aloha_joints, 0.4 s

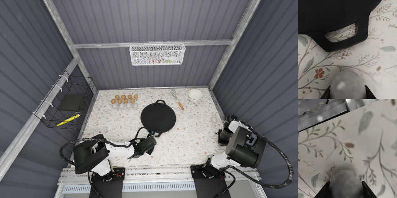R joints -34 86 43 -45 10 78, 173 -457 26, -7 -16 -98, -93 37 1, 41. L joints -64 87 30 -1 -18 -26, 182 45 22, 50 -32 -80, -55 -83 -1, 42. Camera -132 45 890, 64 0 -77, -2 -100 -2
[-1.123, 1.516, 0.515, -0.009, -0.314, -0.447, 0.45, -0.590, 1.502, 0.747, -0.787, 0.177, 1.356, 0.44]

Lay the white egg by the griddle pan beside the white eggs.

[-1.055, 1.369, 0.591, -0.217, -0.300, -0.409, 0.40, -0.537, 1.356, 0.865, -1.047, 0.172, 1.328, 0.40]
